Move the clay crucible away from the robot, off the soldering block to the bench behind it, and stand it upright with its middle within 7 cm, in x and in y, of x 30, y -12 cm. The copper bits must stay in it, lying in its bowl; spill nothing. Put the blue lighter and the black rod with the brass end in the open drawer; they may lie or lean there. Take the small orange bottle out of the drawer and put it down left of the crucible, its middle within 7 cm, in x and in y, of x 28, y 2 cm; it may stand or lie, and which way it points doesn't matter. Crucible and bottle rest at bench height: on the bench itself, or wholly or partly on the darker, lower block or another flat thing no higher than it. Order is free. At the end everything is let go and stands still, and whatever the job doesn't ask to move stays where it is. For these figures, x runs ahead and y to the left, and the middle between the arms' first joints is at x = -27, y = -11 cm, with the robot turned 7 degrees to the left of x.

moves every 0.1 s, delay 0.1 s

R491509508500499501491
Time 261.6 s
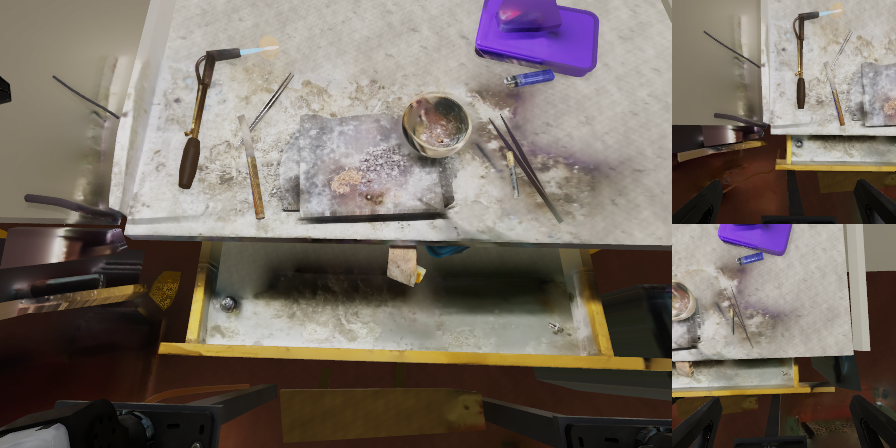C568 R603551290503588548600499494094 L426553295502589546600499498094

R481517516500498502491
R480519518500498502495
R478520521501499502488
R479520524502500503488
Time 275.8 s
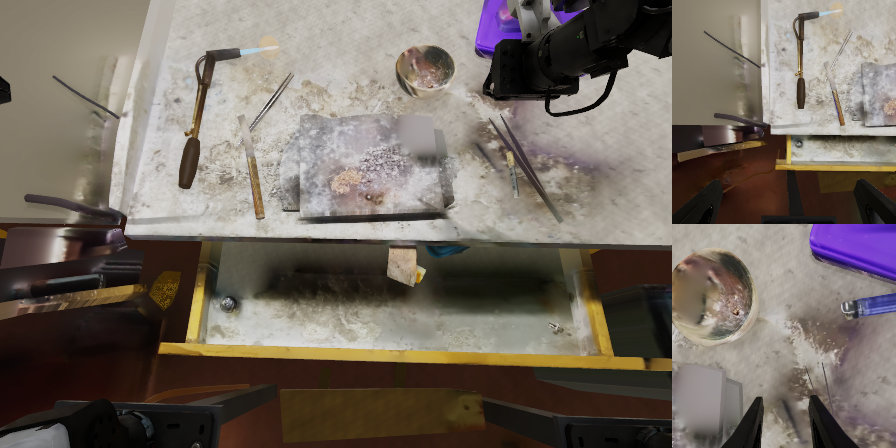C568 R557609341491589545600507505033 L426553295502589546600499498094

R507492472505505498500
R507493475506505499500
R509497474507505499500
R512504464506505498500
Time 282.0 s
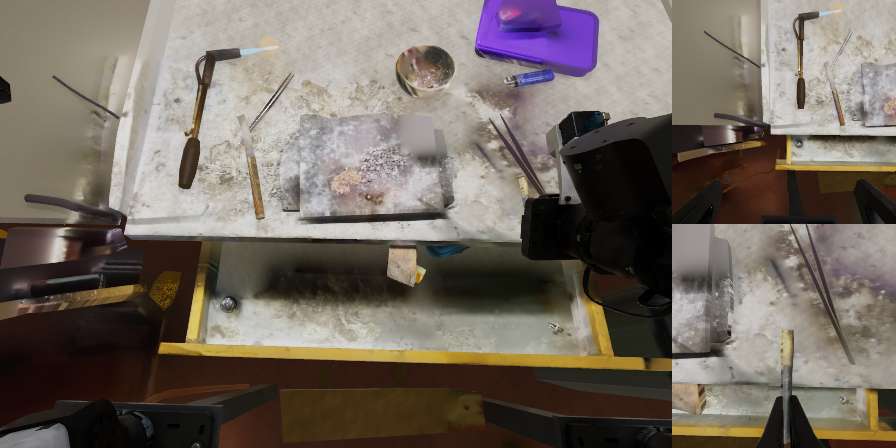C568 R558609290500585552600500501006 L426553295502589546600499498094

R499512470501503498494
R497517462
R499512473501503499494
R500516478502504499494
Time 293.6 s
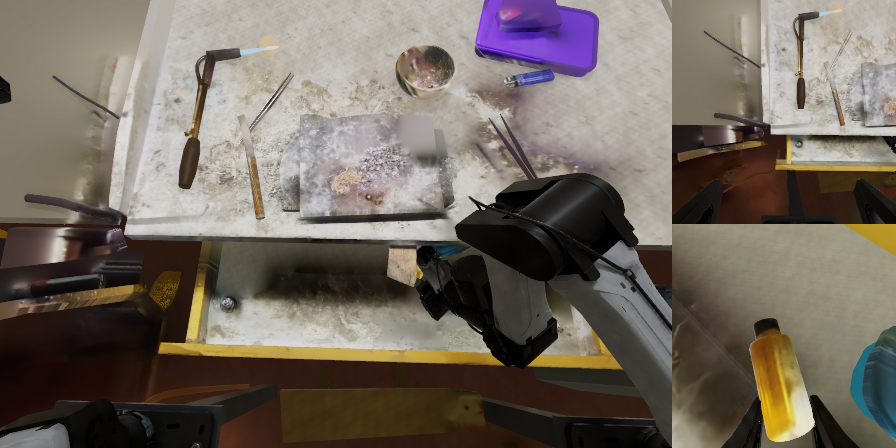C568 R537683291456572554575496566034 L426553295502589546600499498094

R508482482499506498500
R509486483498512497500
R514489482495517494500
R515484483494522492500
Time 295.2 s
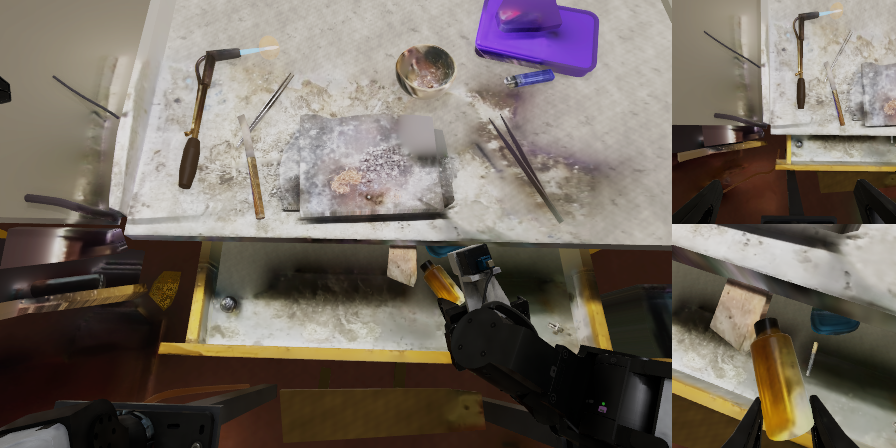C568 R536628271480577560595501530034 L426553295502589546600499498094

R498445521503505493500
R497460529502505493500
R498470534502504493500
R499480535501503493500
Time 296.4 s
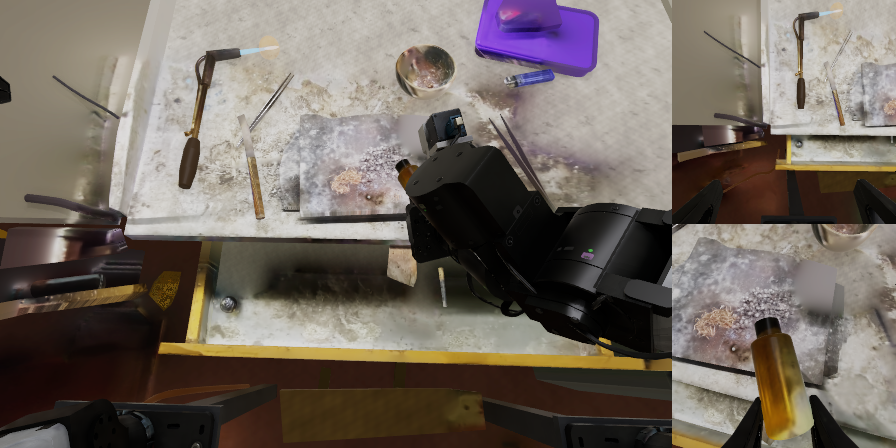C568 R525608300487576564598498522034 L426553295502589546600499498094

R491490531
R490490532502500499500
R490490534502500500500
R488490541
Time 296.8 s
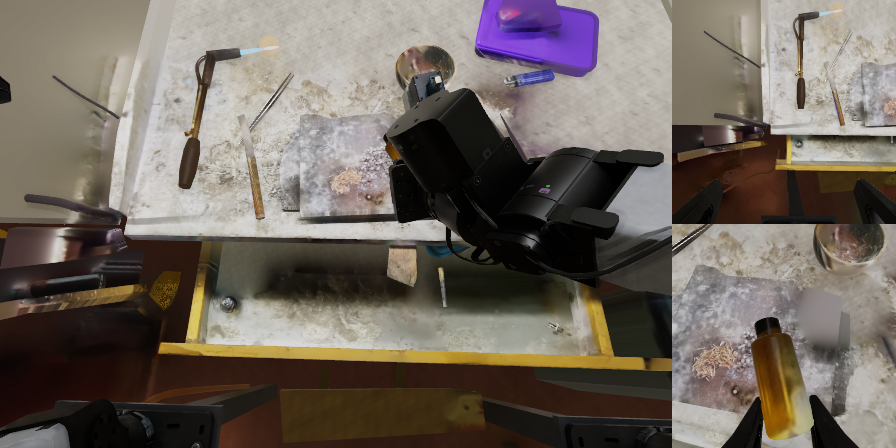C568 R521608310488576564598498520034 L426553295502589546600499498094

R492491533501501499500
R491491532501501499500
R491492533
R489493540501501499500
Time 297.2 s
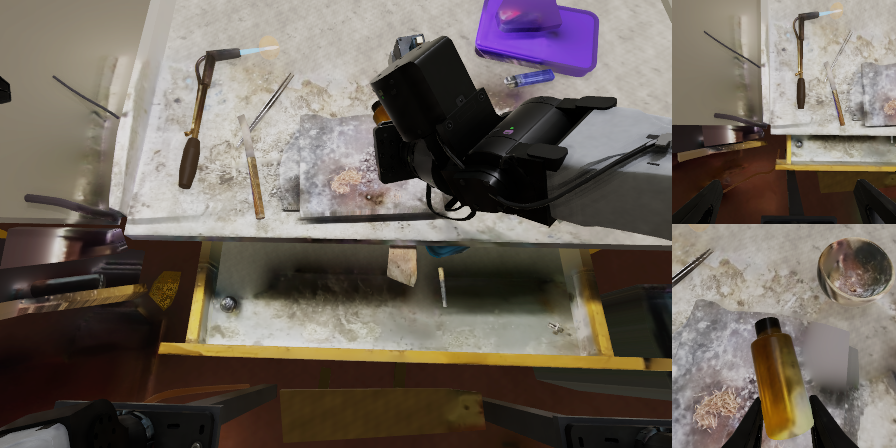C568 R517607323488575565598500519034 L426553295502589546600499498094

R494495531
R495496530500501499500
R493496532
R490495540501501500500
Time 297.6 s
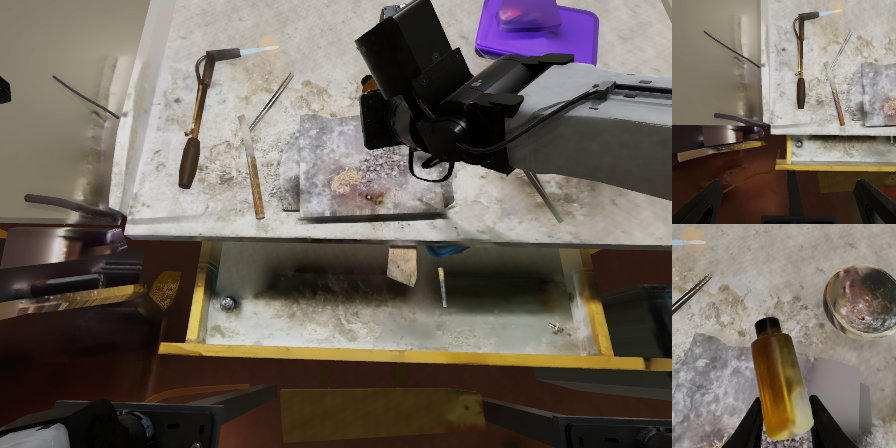C568 R513607335488574566598501517034 L426553295502589546600499498094

R494496531
R496499529
R494501531500501498500
R491501540501501499500
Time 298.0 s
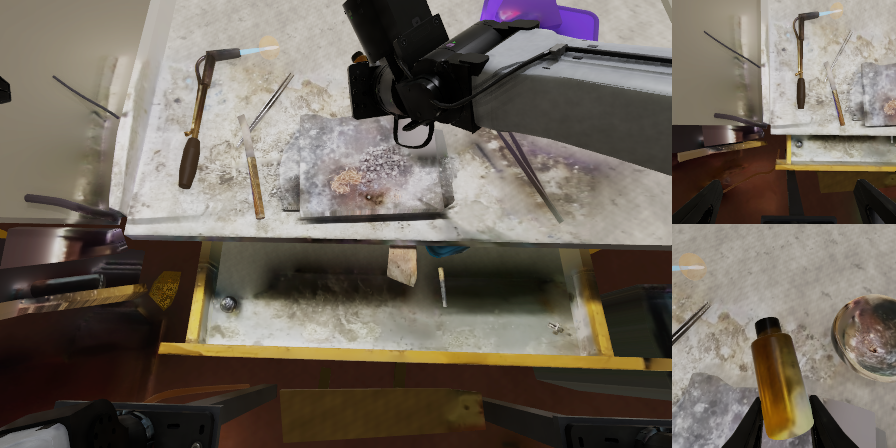C568 R510608347487573567599502516034 L426553295502589546600499498094

R496502530
R498509527500500498500
R498513527500500499500
R494515532
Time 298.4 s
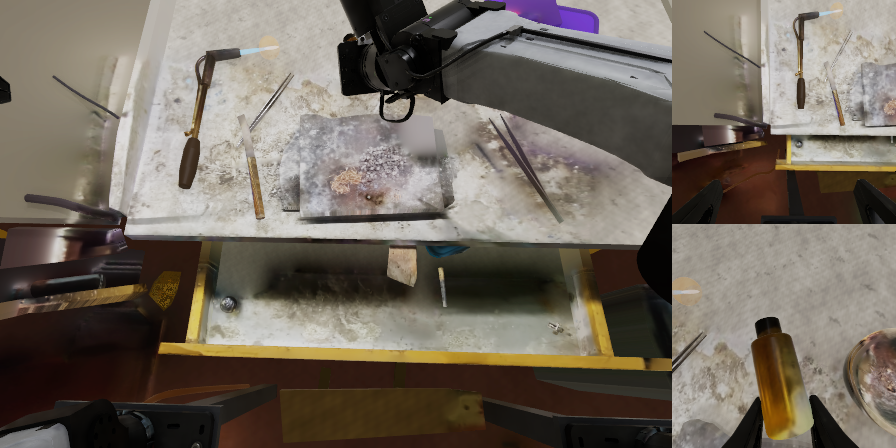C568 R507611356487572568599503515034 L426553295502589546600499498094

R497512524
R501515514
R502513506
R500511505
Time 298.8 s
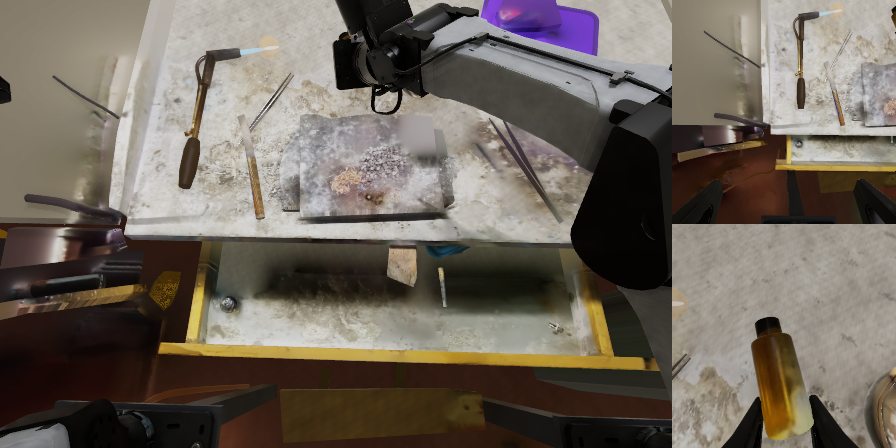C568 R506618364487572568599504515034 L426553295502589546600499498094

R499510506
R499507507
R499502508503501500500
R499499509504501500500
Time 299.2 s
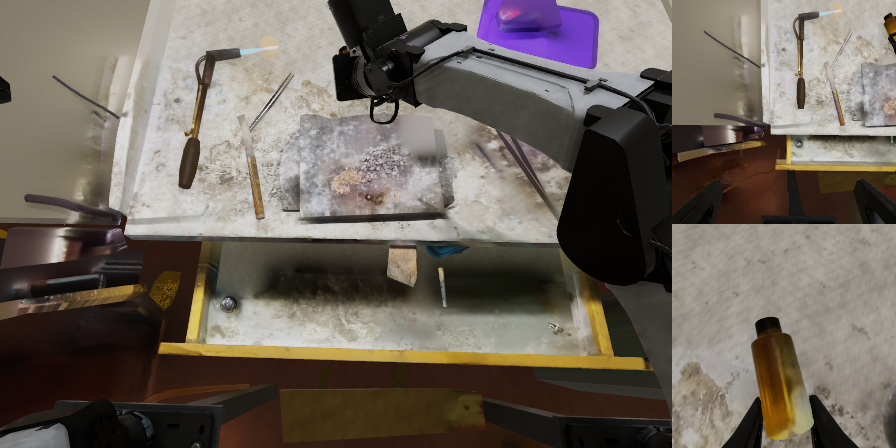C568 R506625364488574566599503515034 L426553295502589546600499498094

R499498509504501500500
R500499509504501500500
R500499508503501500500
R501497508503501500500
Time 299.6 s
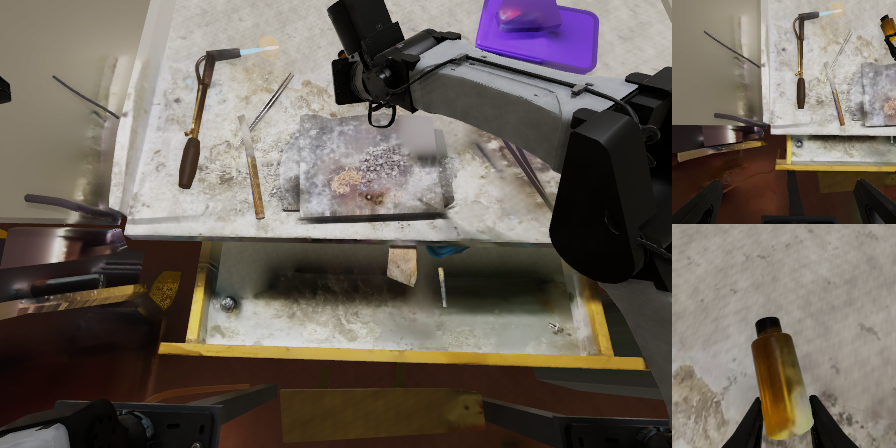C568 R505626365487573567599503515034 L426553295502589546600499498094

R502497506
R502497505
R503497504
R502497504
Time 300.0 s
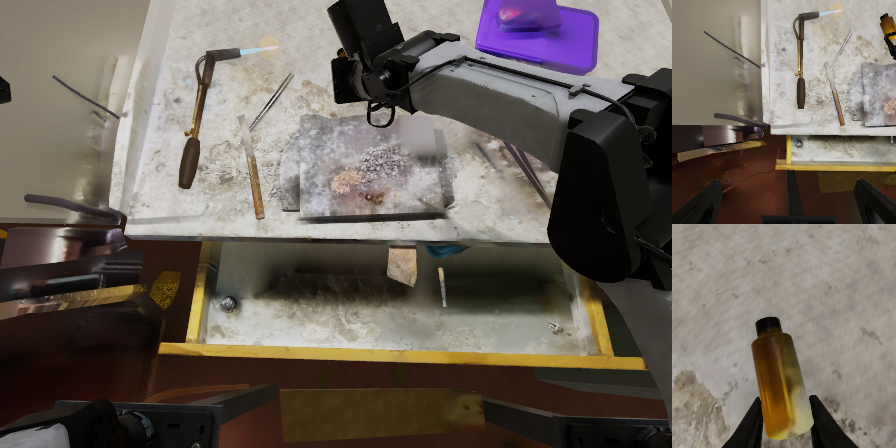C568 R505626365487572568599504515034 L426553295502589546600499498094

R502497504
R502497504
R503497503
R503498501
R502498500
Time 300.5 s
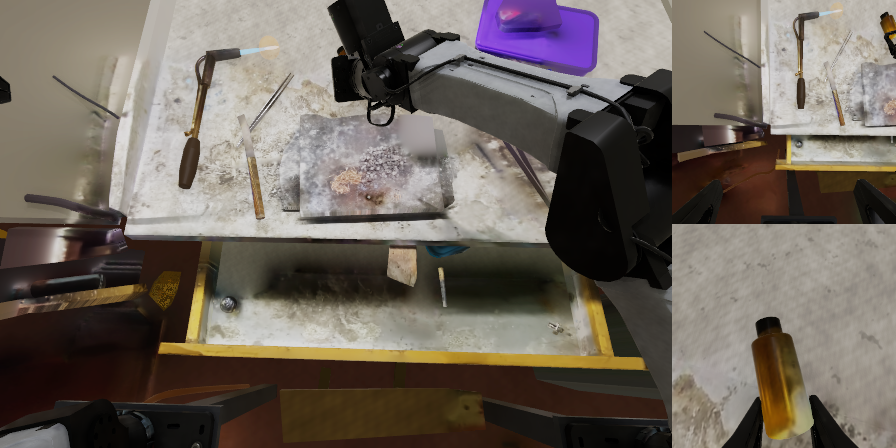C568 R505626366487572568599503515034 L426553295502589546600499498094

R501498500
R500498500
hold
hold
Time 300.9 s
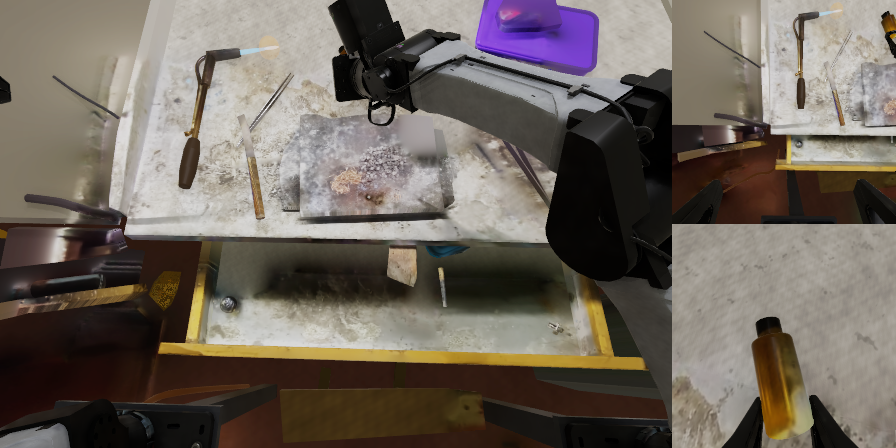C568 R506626367488572569599503515034 L426553295502589546600499498094

hold
hold
hold
hold
R499499499500500500522
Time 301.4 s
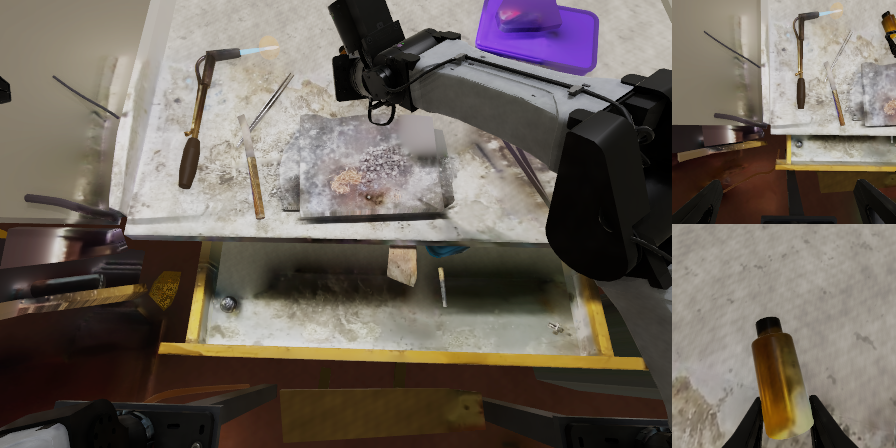C568 R506626366488572569599503514034 L426553295502589546600499498094

R499499499500500500522
R500500499500500500513
R499499500
R499499499
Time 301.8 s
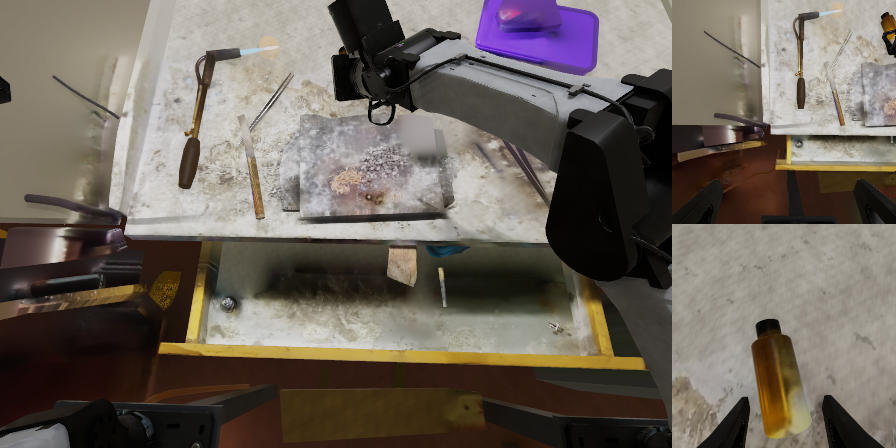C568 R506626366488572569599503514054 L426553295502589546600499498094

R499500499
R501484494
R502467489
R510449485500504500500
R517431482502509501500
R526430486504516501500
R535442488504522501500
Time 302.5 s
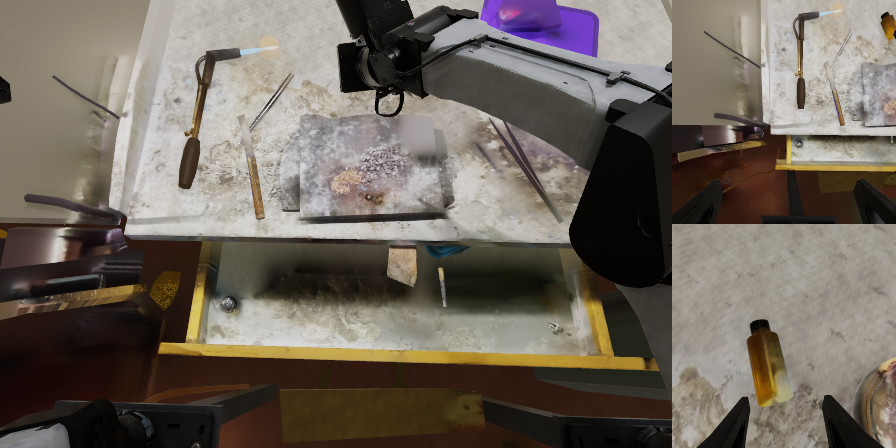C568 R510616364492572569599501510054 L426553295502589546600499498094

R543467491502525500500
R549486492499527499500
R554496494499528498500
R558495496500529499500
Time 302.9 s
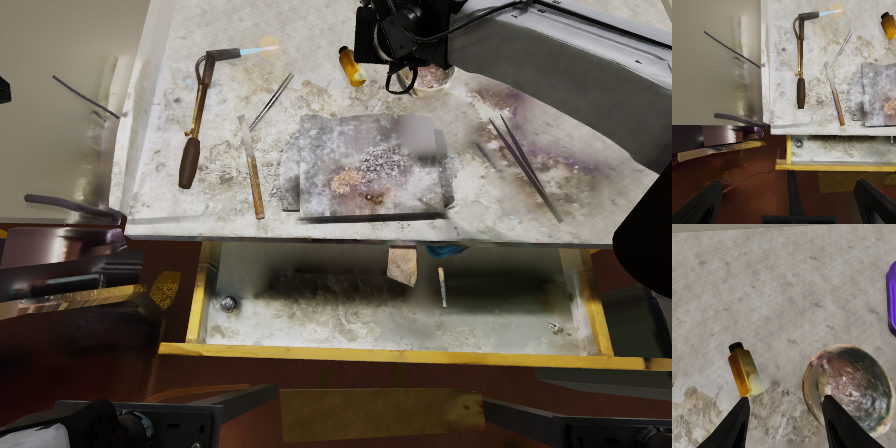C568 R519604362507570571599501489054 L426553295502589546600499498094

R547492498501522499500
R546492498502522500500
R546492498502522500500
R537491497502519500500
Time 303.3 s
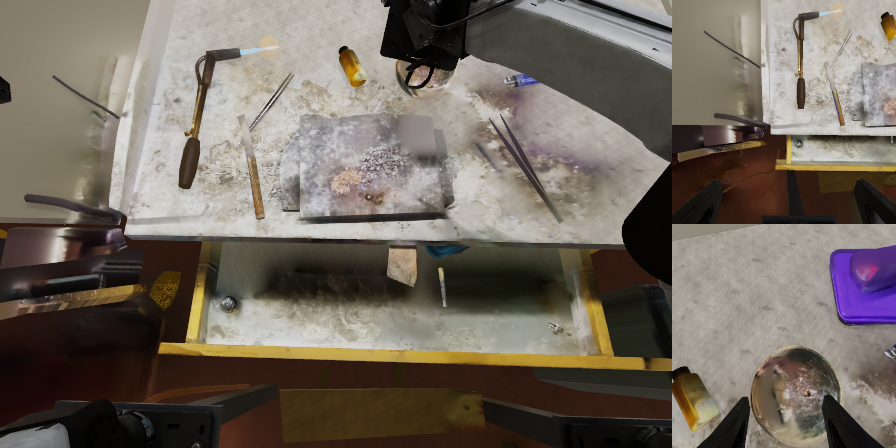C568 R532605363524570568594499467054 L426553295502589546600499498094

R542492498503520499500
R545493500503522499500
R539495499503519499500
R543499500503520499500
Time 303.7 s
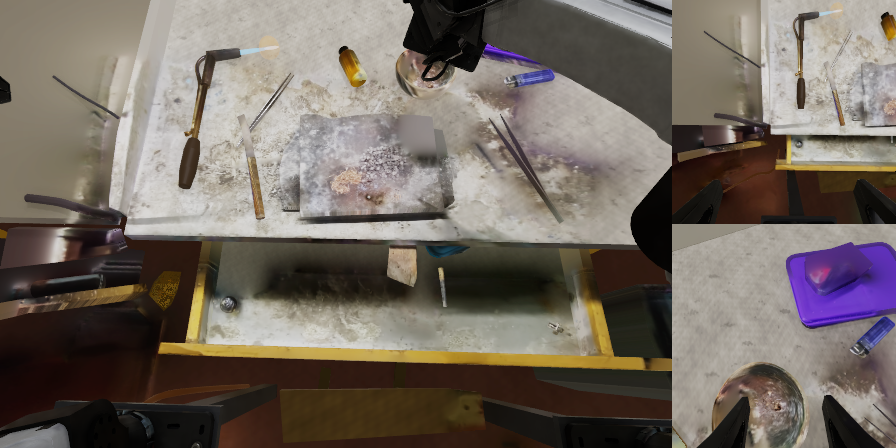C568 R544604363536568564587500451054 L426553295502589546600499498094

R546509498502521498500
R540511497501519498500
R542515498501520498500
R545516498501521498500
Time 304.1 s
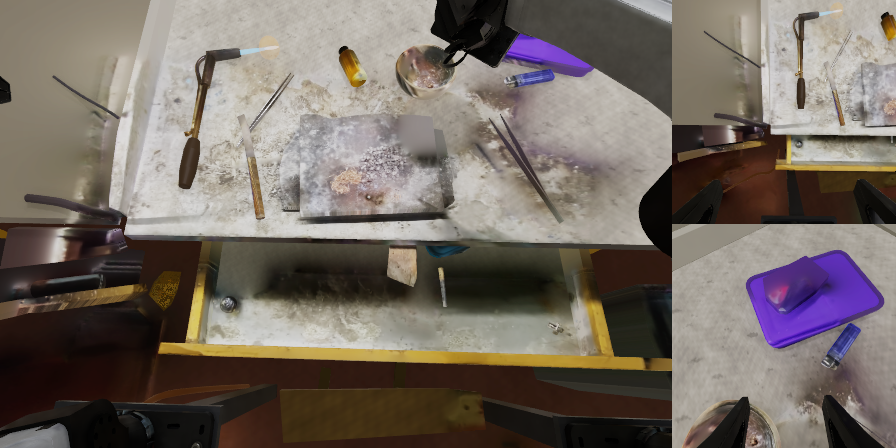C568 R555604365547566558577502436054 L426553295502589546600499498094

R540515497500519498500
R543517496500519497500
R545519495501520497500
R540518494500518497500
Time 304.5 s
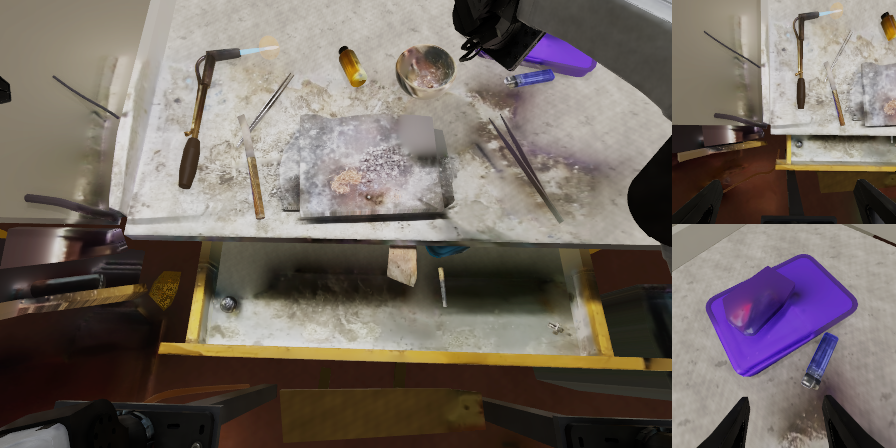C568 R567607366556565550564504423054 L426553295502589546600499498094

R540524495500519497500
R537526496500518497500
R532527495500516497500
R523528492498511497500
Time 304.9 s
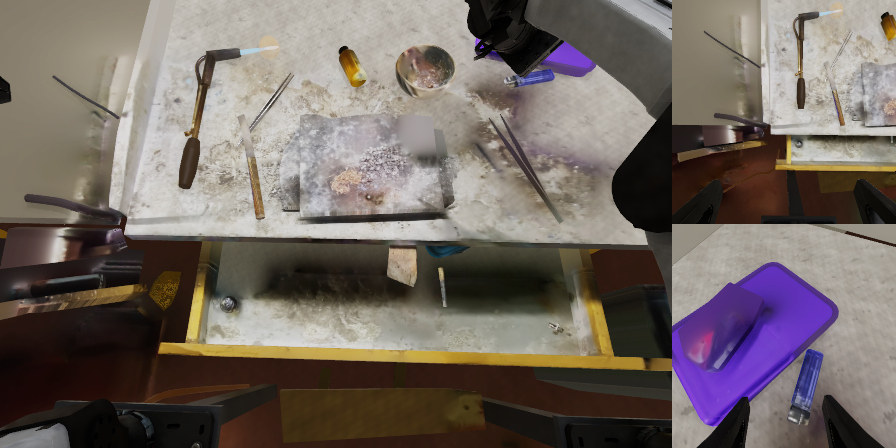C568 R577613367564564542550507414054 L426553295502589546600499498094

R514526491498507497500
R508522493498504497500
R506522493498503497500
R505522494498502497500
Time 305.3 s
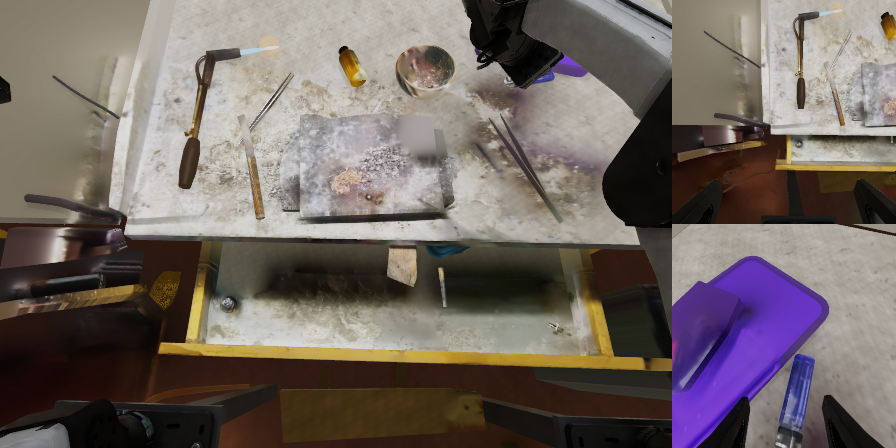C568 R581618366567564538545506411054 L426553295502589546600499498094

R505523493497502497500
R505522493497502497500
R505521494498502497500
R505521493497502497500
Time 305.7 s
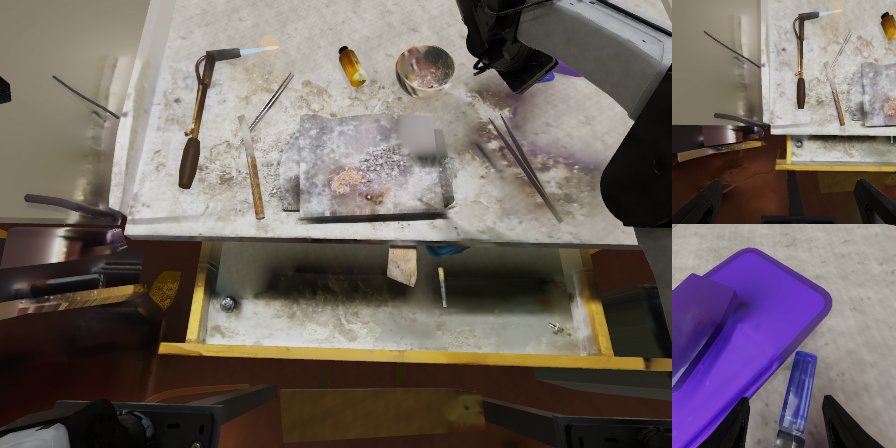C568 R581622367567564538544507411054 L426553295502589546600499498094

R505520493497502497500
R505516493497501497500
R505513493497501497500
R505512492497501496500
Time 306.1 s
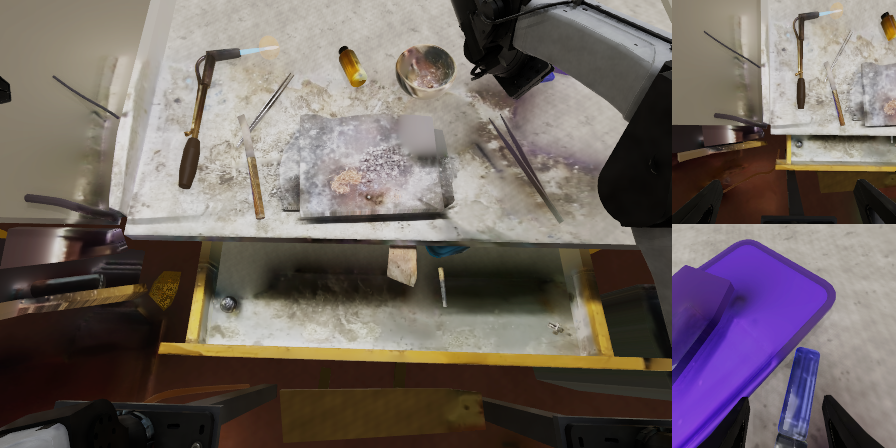C568 R581625366567564538544507411054 L426553295502589546600499498094

R505508494497501497500
R505508493497502497500
R504506494497501497500
R504506495498501498500
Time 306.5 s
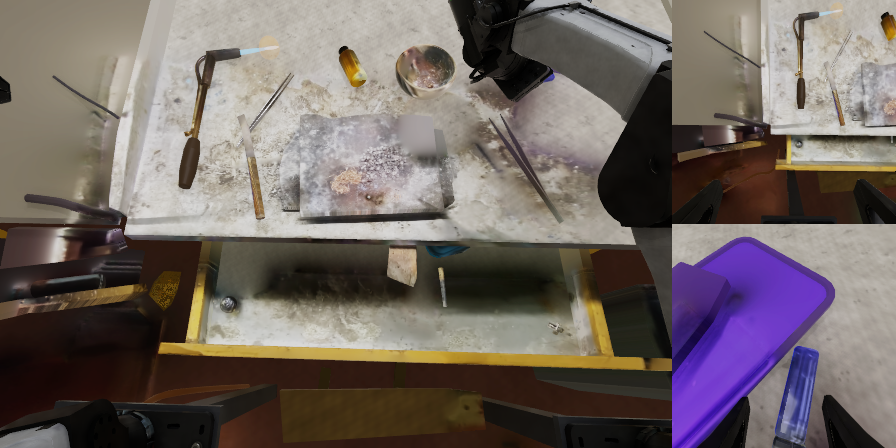C568 R582625366568563538544506410054 L426553295502589546600499498094

R503505496
R502504497
hold
hold
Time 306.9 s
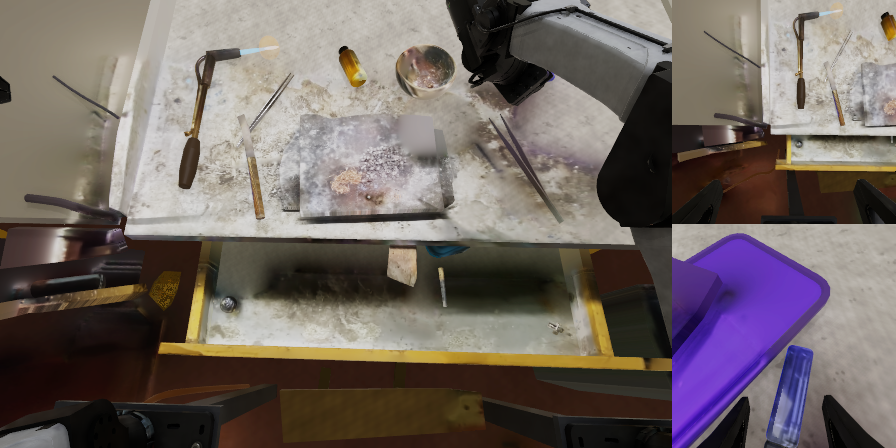C568 R582626365569563536543505410054 L426553295502589546600499498094

hold
R500501499500500500460
R500500500500500500460
R500500500500500500464
R500500501500500500479
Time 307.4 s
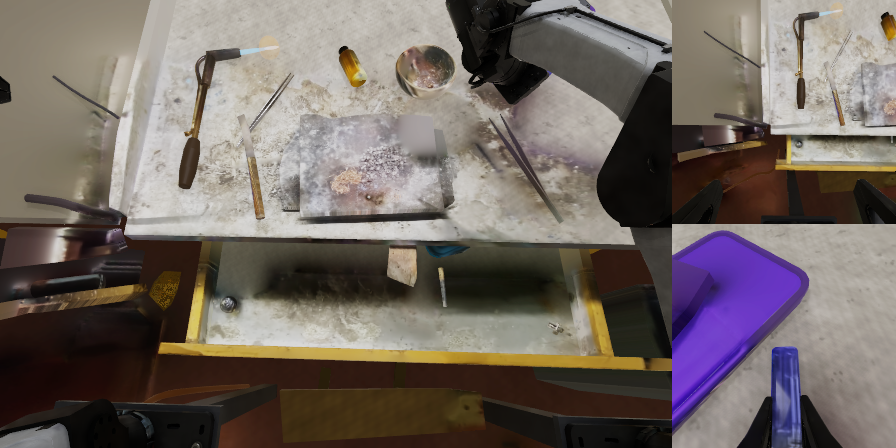C568 R582626365569562536543504410021 L426553295502589546600499498094

R500500501500500500480
R500500501500500500480
hold
hold
hold
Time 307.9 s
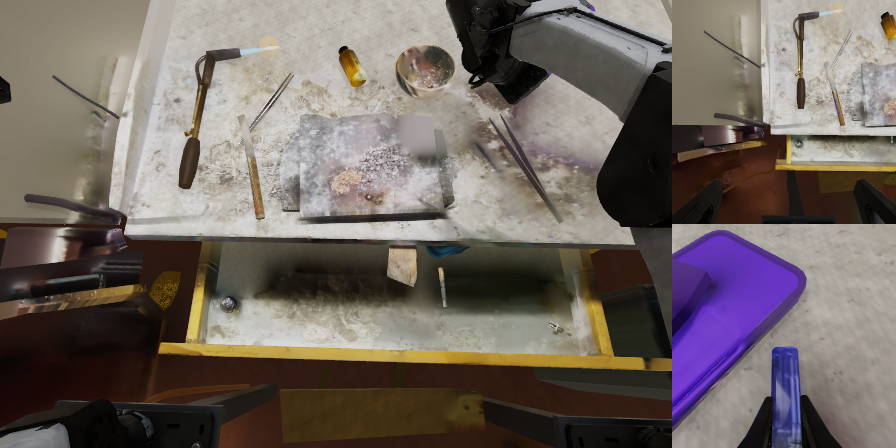C568 R582626365569562536543504410021 L426553295502589546600499498094

hold
R499482500
R500464500
R499450494
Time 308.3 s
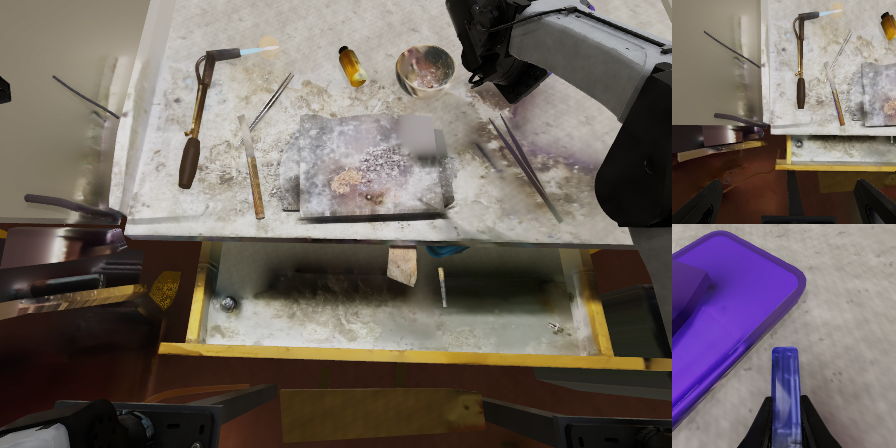C568 R582625365570562536543503410021 L426553295502589546600499498094

R498443487
R496449472499499500490
R492448463
R490452462503498501490
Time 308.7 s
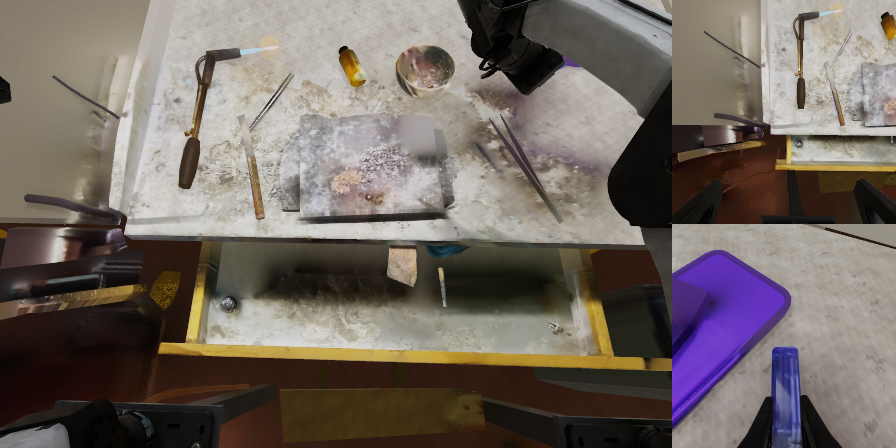C568 R584617360571563532543498410021 L426553295502589546600499498094

R484460463505497501490
R482470463506497501490
R484477460506498501490
R488478474507499501490
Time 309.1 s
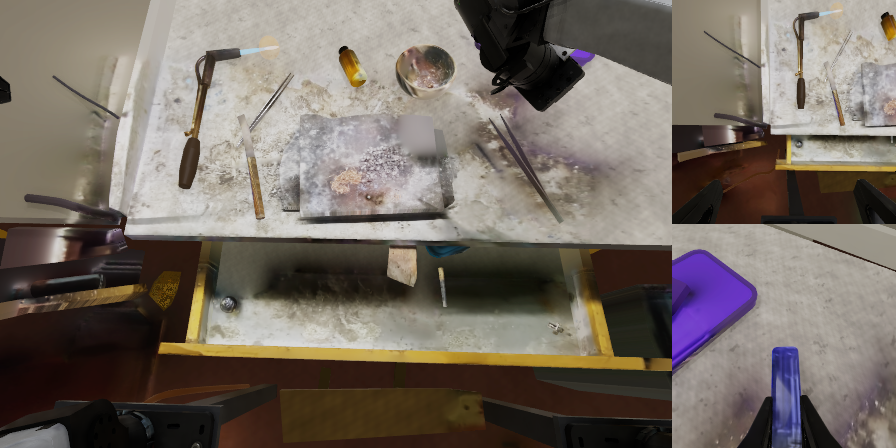C568 R581611346571564531545494411021 L426553295502589546600499498094

R489477474508499501490
R490478471508498501490
R490480460506498501490
R489479471507498502490
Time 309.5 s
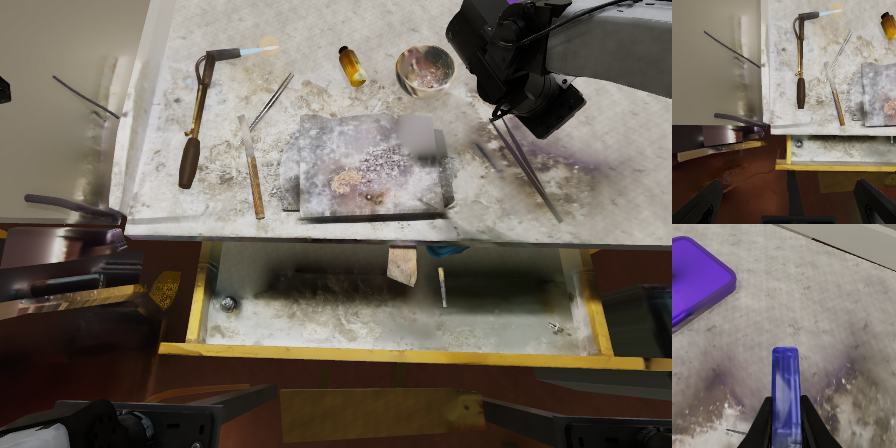C568 R579611335571563531546493411021 L426553295502589546600499498094

R489480472508498502490
R490484468507497502490
R491487459505497501490
R491485470506497501490
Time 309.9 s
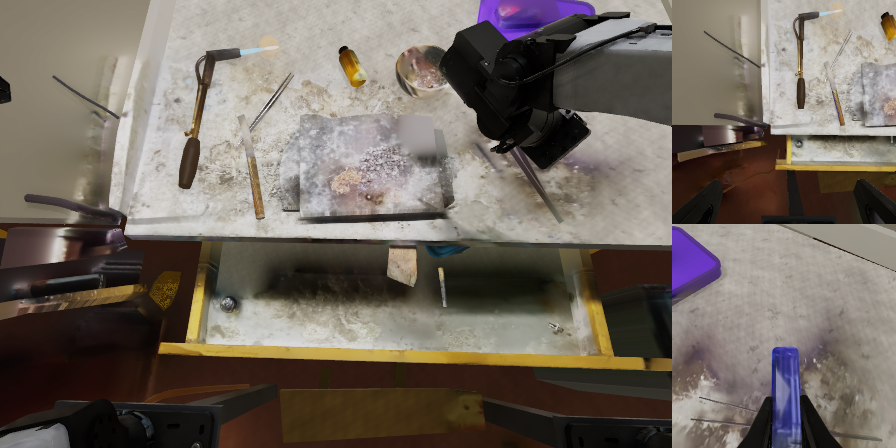C568 R577611324570563533548493413021 L426553295502589546600499498094

R491485471507498502490
R493488466506498502490
R494491457505497501490
R494489468505497501490
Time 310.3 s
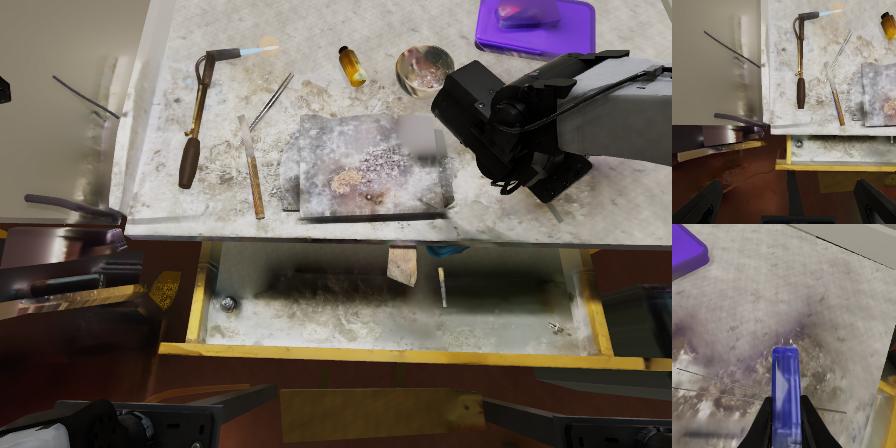C568 R574611311569562536551493414021 L426553295502589546600499498094

R494490468505497502490
R496492465505497502490
R497495455504496501490
R496494466504497502490
